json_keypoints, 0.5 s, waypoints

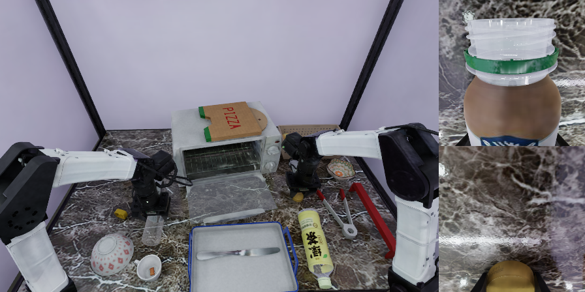R 337 -251 14, 3 -2 -100, -1 -100 2, 38. L 250 228 25, -1 0 -100, 0 -100 0, 61. Camera -159 22 684, 75 0 -66, -2 -100 -2
{"right": {"points": [333.8, -248.6, 133.7, 337.6, -221.6, 13.3, 337.1, -279.5, 14.2]}, "left": {"points": [251.7, 227.4, 145.4, 250.6, 187.0, 25.3, 250.3, 268.4, 25.5]}}

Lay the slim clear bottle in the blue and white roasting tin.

{"right": {"points": [332.2, -248.6, 132.7, 334.8, -240.6, 12.6, 334.6, -260.6, 12.9]}, "left": {"points": [251.8, 227.3, 144.4, 250.6, 212.9, 24.3, 250.6, 242.3, 24.4]}}
